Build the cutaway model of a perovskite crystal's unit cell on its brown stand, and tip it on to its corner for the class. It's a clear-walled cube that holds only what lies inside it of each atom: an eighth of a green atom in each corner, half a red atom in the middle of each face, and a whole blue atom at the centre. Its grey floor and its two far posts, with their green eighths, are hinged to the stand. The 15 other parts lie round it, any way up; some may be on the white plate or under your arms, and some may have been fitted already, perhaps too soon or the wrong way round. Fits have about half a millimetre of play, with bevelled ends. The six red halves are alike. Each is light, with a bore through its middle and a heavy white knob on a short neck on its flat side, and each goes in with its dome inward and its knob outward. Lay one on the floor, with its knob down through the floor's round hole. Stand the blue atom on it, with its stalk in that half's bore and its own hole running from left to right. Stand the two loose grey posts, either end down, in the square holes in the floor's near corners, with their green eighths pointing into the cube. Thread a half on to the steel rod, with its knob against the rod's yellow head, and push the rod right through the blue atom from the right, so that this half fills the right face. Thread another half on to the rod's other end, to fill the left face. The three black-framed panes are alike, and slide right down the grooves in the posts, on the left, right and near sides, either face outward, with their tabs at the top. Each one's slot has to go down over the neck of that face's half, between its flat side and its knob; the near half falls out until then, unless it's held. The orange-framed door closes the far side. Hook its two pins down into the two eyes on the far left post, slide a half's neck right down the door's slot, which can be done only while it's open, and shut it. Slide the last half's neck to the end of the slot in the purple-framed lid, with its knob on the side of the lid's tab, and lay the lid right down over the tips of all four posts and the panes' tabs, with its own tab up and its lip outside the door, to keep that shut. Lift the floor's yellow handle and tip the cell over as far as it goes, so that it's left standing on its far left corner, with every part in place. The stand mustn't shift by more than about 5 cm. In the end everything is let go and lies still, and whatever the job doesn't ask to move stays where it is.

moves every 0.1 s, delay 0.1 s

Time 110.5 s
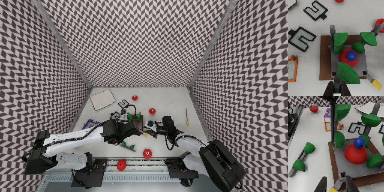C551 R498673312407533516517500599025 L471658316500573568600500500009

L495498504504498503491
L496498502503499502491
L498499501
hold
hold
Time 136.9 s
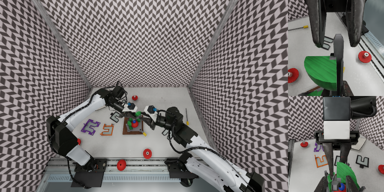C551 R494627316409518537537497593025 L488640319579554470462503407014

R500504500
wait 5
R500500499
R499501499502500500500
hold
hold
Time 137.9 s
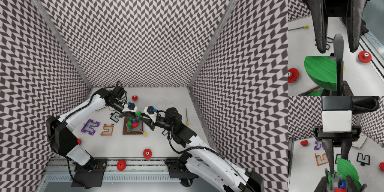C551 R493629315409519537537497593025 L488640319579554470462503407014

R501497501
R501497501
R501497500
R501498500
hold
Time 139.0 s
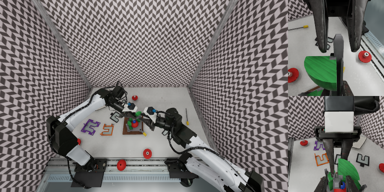C551 R494629315409518537537496593010 L488640319579554470462503407014

R500500500499500500490
R500500500499500500492
R499500500499500500492
R499500500500500500492
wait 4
L500500500500499500514
L500500500500499500513
L500500500500500500511
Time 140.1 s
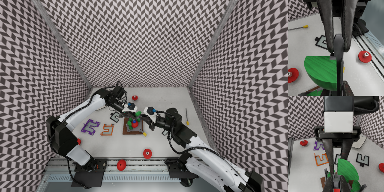C551 R494629316409518538538496593009 L488641318578554470463502407026

L500498501
L500497501
L500497501
L500497501
L500497501
L501497500
L501498500
L500498500
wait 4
L492493503
L484488506
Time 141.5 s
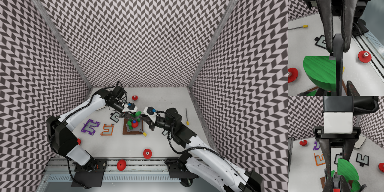C551 R494629316409518538538496593009 L488640319579554470462503407026

L478485508
L475487506
R511503506499503499492 L484502496493500507500
R523506512499506498492 L494515488490499512500
R535509516498509496492 L501526483489496518500
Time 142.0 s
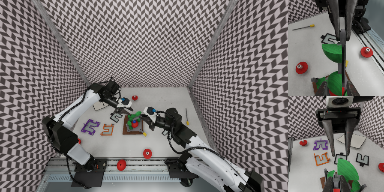C551 R494629317410518539539496592009 L481634323579556474465507407026

R542512515498511495492 L504532483489494522500
R533514507497507495492 L502530486490493520500
R529516502495505494492 L500530489492490522500
R528517501494505493492 L499532491494487524500
R527513499495505493492 L500535488496485526500
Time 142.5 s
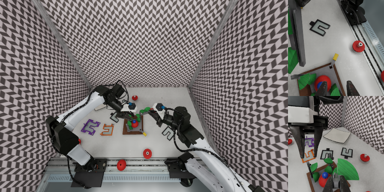C551 R509630324418521552552494585009 L483643317565571472470489405026

R524507497496504494492 L500535487498483527500
R517500493498501495492 L499533488501481526500
R513494492499500495492 L499530491504479525500
R506489488500497495492 L497529493507477523500
R502486486500496495492 L497528496509476522500
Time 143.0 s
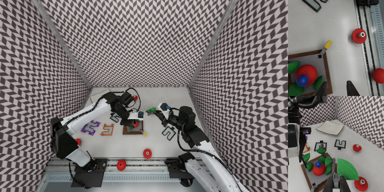C551 R516630324422527556556492582009 L485656309543588480491482402026

R499486484500494494492 L496527498511474519500
R497488483500493494492 L497524500513474517500
R494489481500492494492 L497522501515473514500
R491491480500490494492 L498519503517473511500
R490492479500490493492 L498517504519472508500
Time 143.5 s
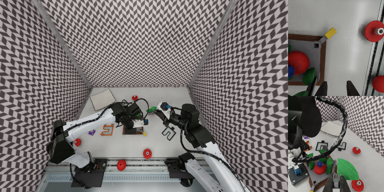C551 R515623320420529552550485585009 L485666304524597499517495402026

R490492481500490493492 L498514505520473505500
R493496484499492494492 L499508507516478502500
R495499486499494495492 L499505508516480500500
R496500487498494495492 L499503509515481499500
R496499487498494495492 L498504505515483499500
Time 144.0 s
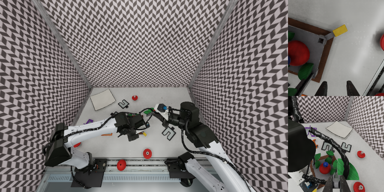C551 R511621315417533545540480589009 L486670303516597519537512408026

R498498490499496496492 L499503505513485498500
R497499489499495496492 L499502506513485497500
R497500489499495495492 L498502505514485496500
R496498489499494495492 L498502504515485495500
R497499490499495496492 L498501504514486496500
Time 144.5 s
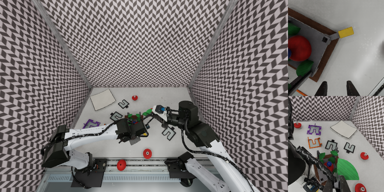C551 R509619313416535541535478591009 L486673301514594531547521414026

R500501492498497497492 L499498507511489496500
R501503493498498497492 L499497509508492497500
R502502494498499498492 L497498508506494498500
R501501495 L496499506505495499500
R502501496 L496499506505496499500
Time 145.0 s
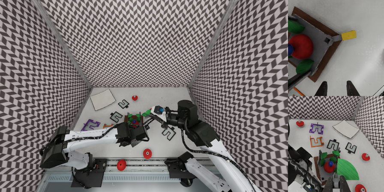C551 R508619312415537538531477592009 L487673301514592538554525420026

R501500496 L496499506505496499500
R501500497 L497499504504497499500
L498498503503498499500
L500498501
hold
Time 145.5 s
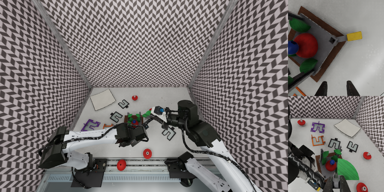C551 R509619311416539537531478593009 L486672303513590542557528423026

hold
hold
hold
R497499498501498498492 L500503497505495498500
R494498495501495496492 L501504494510490495500
R492501495500493495492 L501504492515487491500
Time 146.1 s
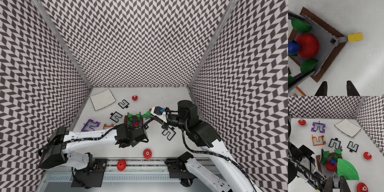C551 R508618310415539536528476593009 L486674301512588546559531425026

R492506497499493493492 L503501494517484487500
R491514499497493492492 L503497498518482483500
R490517500497493492492 L504494500519482481500
R490520502496493492492 L503493499518482479500
R490522503495493492492 L502493498518483478500
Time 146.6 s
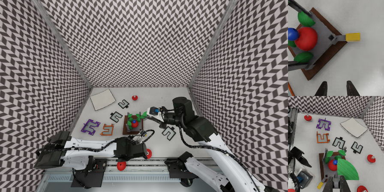C551 R504620310416545529519476595009 L486676296516576563572534440026

R489523506495493492492 L501492498517484476500
R487526507494493492492 L501491497517485475500
R486531508492492492492 L500490496516487475500
R485535508491492492492 L499489495515489475500
R484537508490493493492 L497491495513491477500
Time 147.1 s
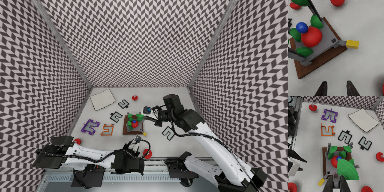C551 R499631314420557518509481598009 L486676292525556579588522457026

R484539506489493493492 L495492495512492478500
R484538504489493494492 L496492495511493480500
R485536504489493495492 L495493496510494483500
R489524501492495497492 L497493499507495488500
R490519499493495498492 L496495500506496491500
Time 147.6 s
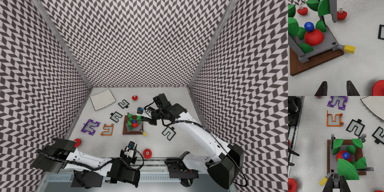C551 R495645317426567506502493600009 L485675288531542585593506463026

R490517498494495499492 L496497500506497493500
R490518498494496499492 L495499499506499495500
R493517498494496499492 L495499500505499497500
R495515497495497500492 L497498501504499499500
R497514496496498501492 L498497502503498500500
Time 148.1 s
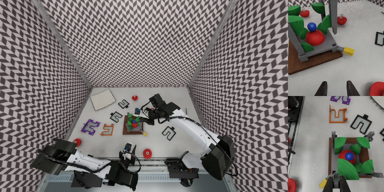C551 R492650318428569501499497600009 L484675287534536587593499464026

R498515496496498501492 L498498502503499501500
R499516494496498501492 L498498502503499502500
R499518493495498500492 L498498502503499502500
R500520493495498500492 L498499502503499503500
R499518493495498500492 L499500501502500503500
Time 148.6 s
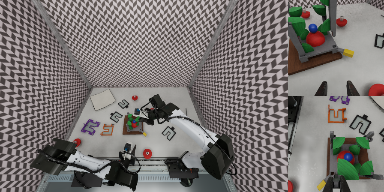C551 R491652319427569502499496600009 L484674287533535588594497465026

R500518492494498500492
R500517493494498500492
R500516492494498500492
R500516492494498500492
R500515492494498500492
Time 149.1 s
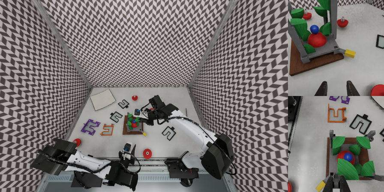C551 R491654319427568502499495600009 L483674288533534588594499466026

R500514492494498500492
R501514492494498500492
R501514492494498499492
R501512493495499499492
R501506496497499500492
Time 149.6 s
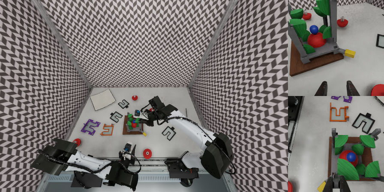C551 R491656318427568499498498600009 L483674288533534588594500465026

R501502497
hold
hold
hold
hold
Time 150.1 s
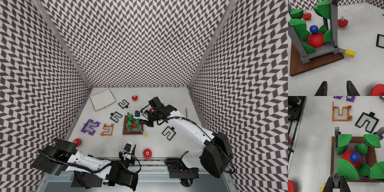C551 R491657317427568497496500600009 L483674288533534588594500465026

hold
R501500500501501500492
R501502500
R501504501
R500503502
R500503503
R500503502
R501502502
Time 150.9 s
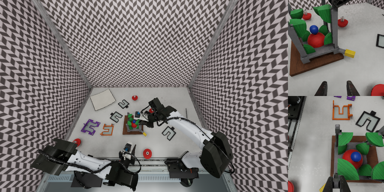C551 R491659317427568497496500600009 L483674288533534588594500465026

hold
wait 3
R501500500
hold
R501503500
R501506501
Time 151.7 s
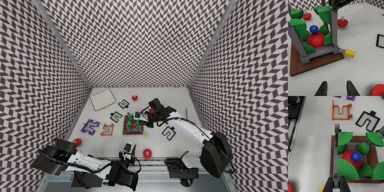C551 R491660317427568498496500600009 L483674288533534588594500465026

R501505501
R501505501
R500507500
R500506500
R500507500
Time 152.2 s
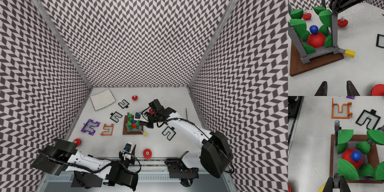C551 R491662317426568498497499600009 L483674288533534588594500465026

R500507501
R500506501
R500505501
R500503501
R500503501
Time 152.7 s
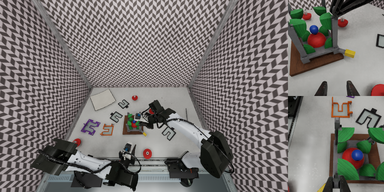C551 R491664317426568498497499600009 L483674288533534588594500465026

R500503501
R500503501
R500502501
R500502501
R500502501
R500502501
R500502501
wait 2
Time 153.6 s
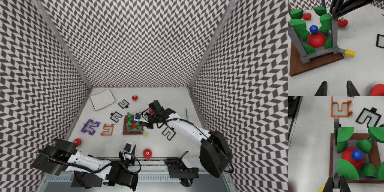C551 R491664317426568499497499600009 L483674288533534588594500465026

hold
R500501500500500500514
R500501500500500500513
R500501500500500500511
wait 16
R506493500500500500517
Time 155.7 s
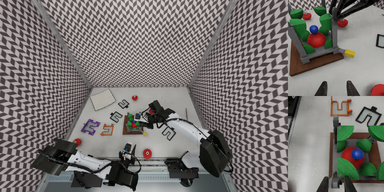C551 R491665317427568499498499600021 L483674288533534588594500465026

R512488501500501500517
R516483500500500500510
R518479500
R517476500
R517475499
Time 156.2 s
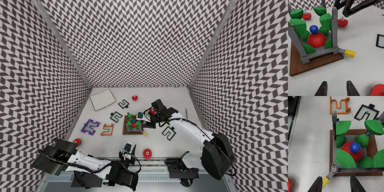C551 R496661318427568500500500600038 L483674288533534588594500465026

R519484504501502500500
R521493509500507499500
R527501516500513498500
R533507521499518497500
R528508517498516497500
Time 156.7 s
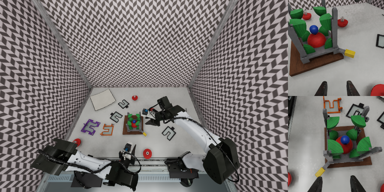C551 R505659322427568507510500599038 L483674288533534588594500465026

R530507520499518496500
R534505522500520496500
R530504518500517496500
R534504518500519496500
R536504517500521497500
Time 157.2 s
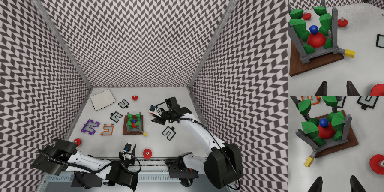C551 R516661329432570521531501595038 L483674288533534588594500465026

R530504513500517497500
R534502514500519497500
R536500515501520497500
R545502514500524497500
R549501514500526497500
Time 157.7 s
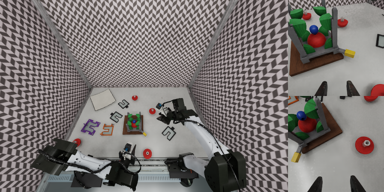C551 R530662333441572537554502584038 L483674288533534588594500465026

R549501512500526497500
R548502510500526497500
R549503508501526497500
R549503506501526497500
R550504505502526497500
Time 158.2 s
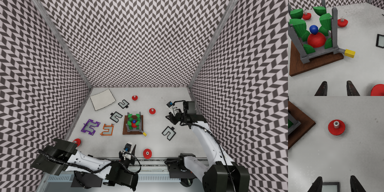C551 R546663336455573552576502565038 L483674288533534588594500465026

R550504505502526497500
R550507504502527497500
R550508504503527497500
R550510502503527497500
R551511502504526497500
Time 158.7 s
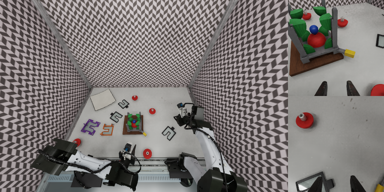C551 R563667335474573563593501537038 L483674288533534588594500465026

R538505504504519497500
R537508502504518497500
R538511501504519497500
R535511499503517497500
R535514497503518497500
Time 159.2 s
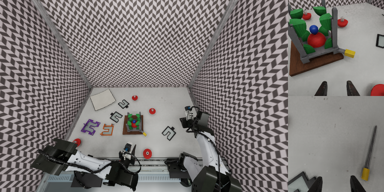C551 R578675333492573568599501510038 L483674288533534588594500465026

R535514497504518496500
R534516495503518496500
R530515494502515496500
R525511496502513496500
R521511496502511497500
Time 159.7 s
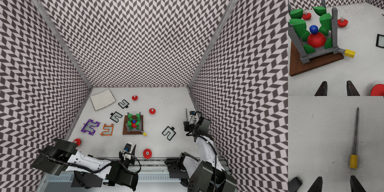C551 R586683329504573569600501493038 L483674288533534588594500465026

R518510496501509498500
R516508497500508498500
R515506499500507497500
R513506499500506497500
R513506497500506497500
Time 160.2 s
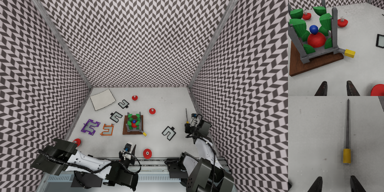C551 R589687327508573568599502486038 L483674288533534588594500465026

R513506497500506498500
R513506497500506498500
R512504499500505497500
R510502500500504497500
R509500501500504497500
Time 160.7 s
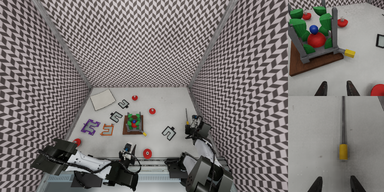C551 R590689326510573567599502483038 L483674288533534588594500465026

R509499501500503497500
R508500501499503498500
R508500501499503498500
R507499501500503498500
R506497501501502498500
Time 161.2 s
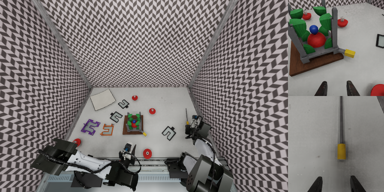C551 R591690325512574566598501481038 L483674288533534588594500465026

R505496502
R502497501
R501498501
R500498501
R500498501
R500498501
R500498501
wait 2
R500498501
R500498501
hold
R505498512504500498500
R510498522508500496500
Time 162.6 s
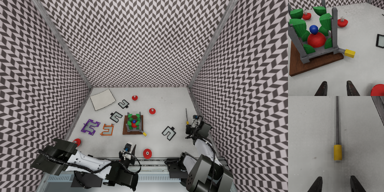C551 R592689326514573567598500480038 L483674288533534588594500465026

R509507523507500497500
R507514520504500498500
R502511513503500499500
R500510510
R500508508
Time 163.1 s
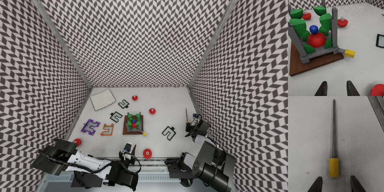C551 R595693332515570570598499480038 L483674288533534588594500465026

R499513507
R499515507
R499512504
R499510504
R499509504
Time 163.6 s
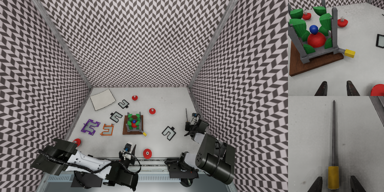C551 R596695335516569571598499479038 L483674288533534588594500465026

R498511504499500501500
R497512503498500501500
R497512503498500501500
R497509503
R498507502
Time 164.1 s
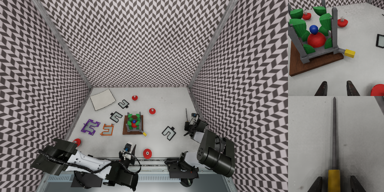C551 R596699336515570570598500480038 L483674288533534588594500465026

R499504502
R499504501
R498504501
R498505500
R498504500
